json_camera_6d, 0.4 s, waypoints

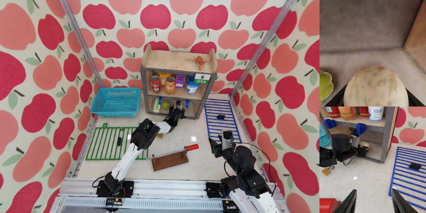R 299 173 708, -24 -51 83, 97 -20 16, 55. L 145 10 1035, 29 -56 78, 96 23 -19, 70. Camera 867, 0 -62 -78
{"right": {"position": [0.299, 0.173, 0.708], "rotation": [-0.088, -0.838, -0.539, 0.966, -0.204, 0.159], "gripper": 0.055}, "left": {"position": [0.145, 0.010, 1.035], "rotation": [0.070, -0.797, -0.600, 0.956, 0.226, -0.188], "gripper": 0.070}}

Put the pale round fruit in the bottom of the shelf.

{"right": {"position": [0.299, 0.173, 0.708], "rotation": [-0.089, -0.838, -0.539, 0.966, -0.205, 0.159], "gripper": 0.055}, "left": {"position": [0.145, -0.001, 1.053], "rotation": [0.087, -0.801, -0.593, 0.956, 0.235, -0.176], "gripper": 0.057}}
